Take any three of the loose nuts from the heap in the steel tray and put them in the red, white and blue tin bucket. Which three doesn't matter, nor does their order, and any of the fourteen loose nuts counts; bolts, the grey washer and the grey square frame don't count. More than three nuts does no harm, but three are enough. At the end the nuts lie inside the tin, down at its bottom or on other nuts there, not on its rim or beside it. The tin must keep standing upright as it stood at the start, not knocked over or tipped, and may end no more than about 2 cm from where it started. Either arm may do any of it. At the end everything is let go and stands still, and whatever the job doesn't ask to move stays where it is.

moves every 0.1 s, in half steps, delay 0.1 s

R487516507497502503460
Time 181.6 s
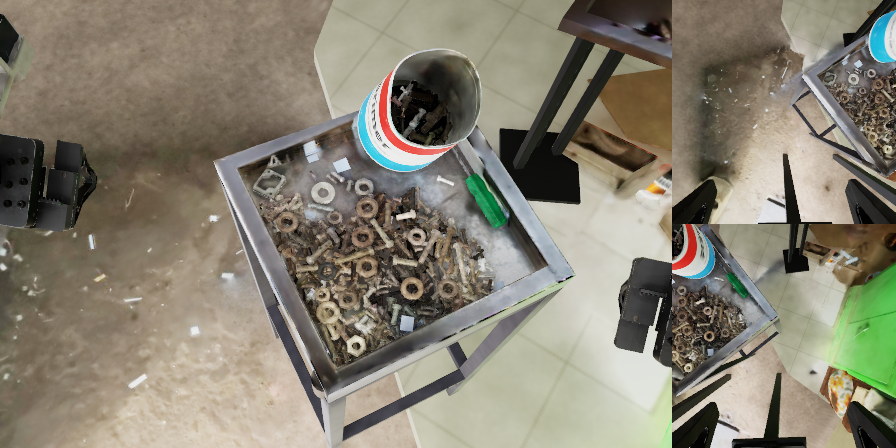C566 R572630293510589545598500478095 L437630322510588546598498482095

R475532516495506507460
R457554526490510512470
R446566534489514515490
R436578545487520515495
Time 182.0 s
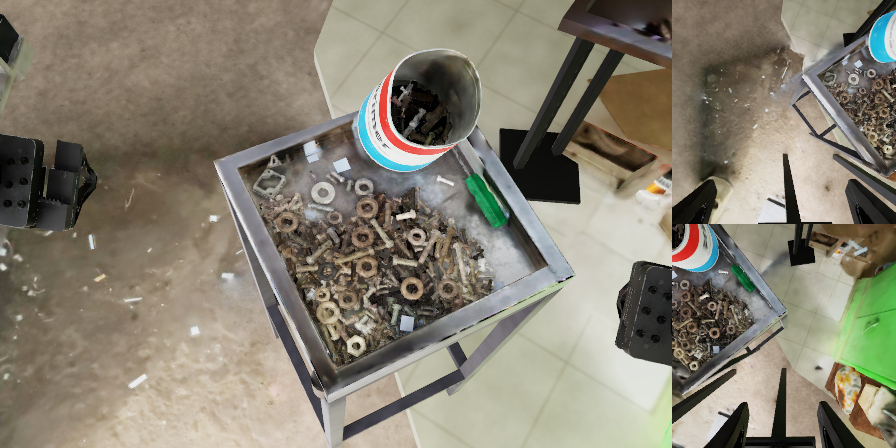C566 R567636295506591541597504478049 L437630322510588546598498482095

R433586550485526516500
R430590554485530514500
R432590554486534511500
R430590554488536509500
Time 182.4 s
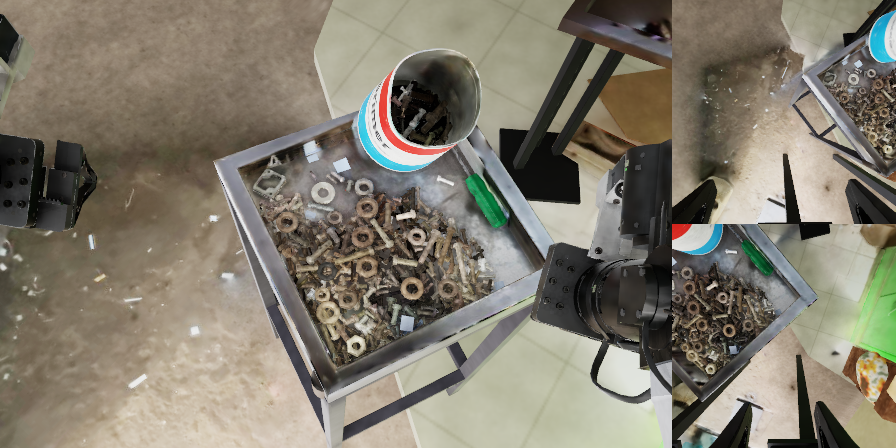C566 R554651302501595530595509471047 L437630322510588546598498482095

R430592554489536506500
R432594554489536505500
R432596552490538502500
R433596550492538502500
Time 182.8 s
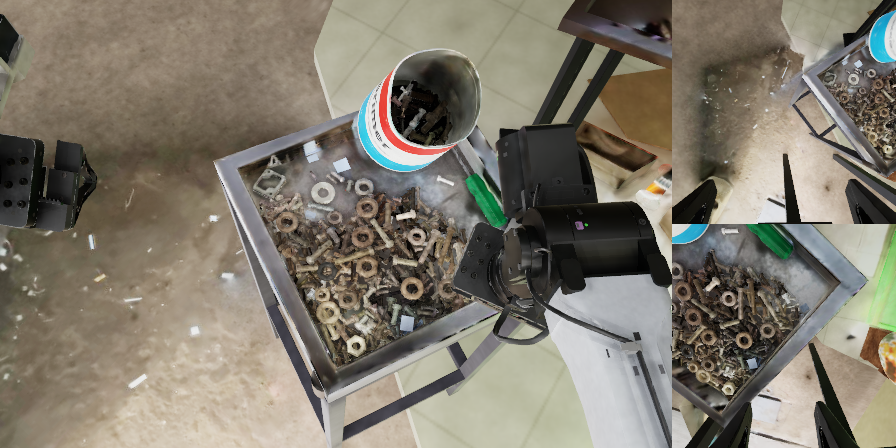C566 R541667310500598521590509458047 L437630322510588546598498482095

R435598547492538500500
R445590541494536499500
R455586537496536499500
R471568527500532498500
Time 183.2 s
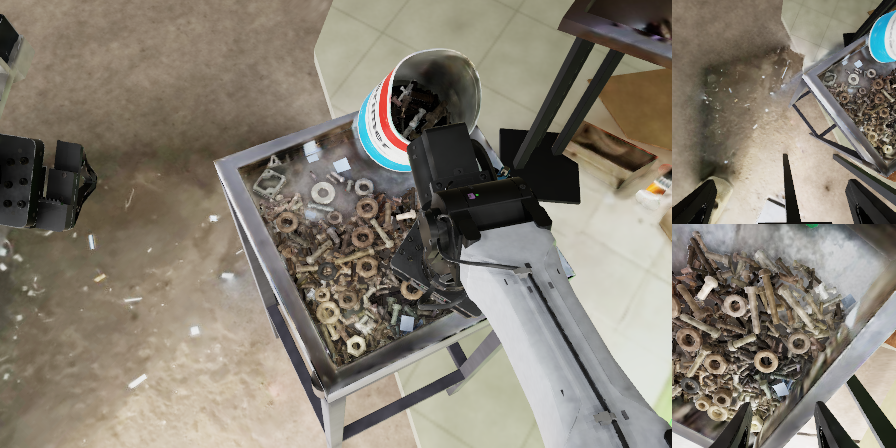C566 R530684316502599514583506445047 L437630322510588546598498482095

R483556518501530496500
R495534507501520496500
R500518502499512494500
R503508497499506494500
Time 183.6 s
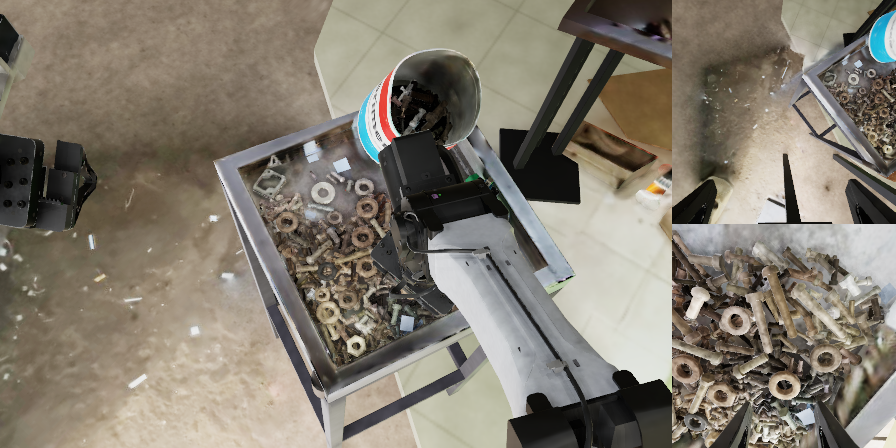C566 R526692319502599514576507435047 L437630322510588546598498482095

R503506495497504495500
R503506493497502495500
R504506491497502495500
R504508491494500493500
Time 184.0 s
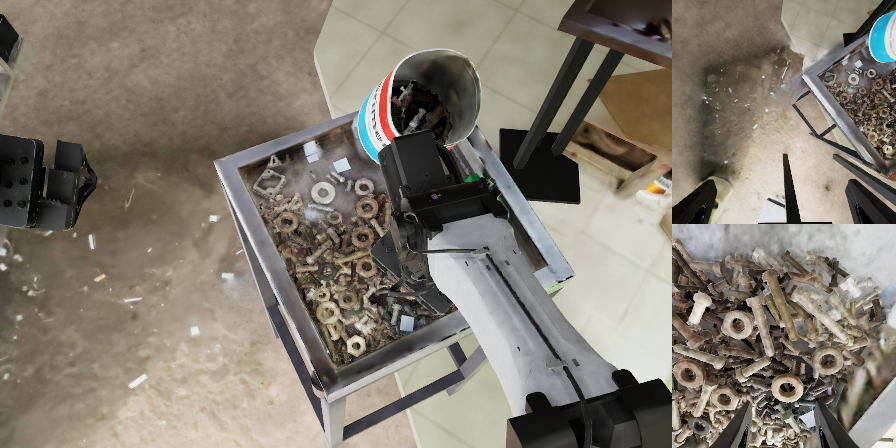C566 R526692320502599515574508434047 L437630322510588546598498482095

R504508491494500493500
R504506491494500493500
R504506489494500493500
R504506491494500493500
R504506491494500493500
R504506491494500493500
R504506491494500493500
R504506491494500493500
R503504493497500495500
